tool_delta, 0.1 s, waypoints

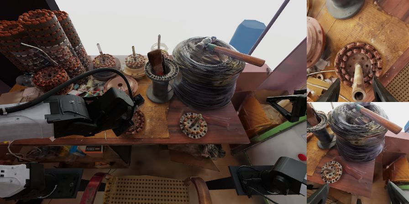R 358 261 207, -20 58 79, 97 0 25, 91. L -102 441 242, 24 82 51, 63 27 -73, 49. Camera 549, 0 81 59, 100 -1 0

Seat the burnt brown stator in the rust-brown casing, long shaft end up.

R500500501502500499501 L497500500500499501501
